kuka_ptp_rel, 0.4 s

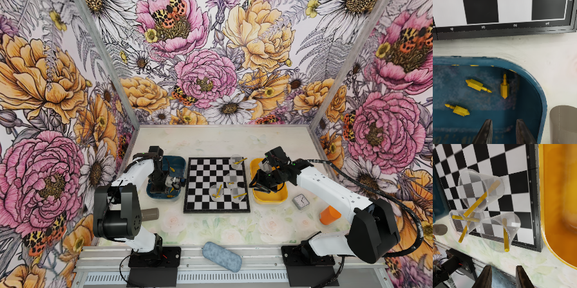R joints 27 80 57 -45 -25 43, 243 -102 139, 12 53 -84, -16 -83 -54, 24. L joints 1 90 59 -60 7 95, 261 290 79, 0 -13 -99, -100 6 -1, 24. Camera -126 68 879, 64 -1 -77, -1 -100 1

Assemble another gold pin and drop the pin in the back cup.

R: PTP_REL {A1 1.44, A2 -1.77, A3 -3.23, A4 2.23, A5 0.45, A6 1.96}
R: GRIP(25.4)
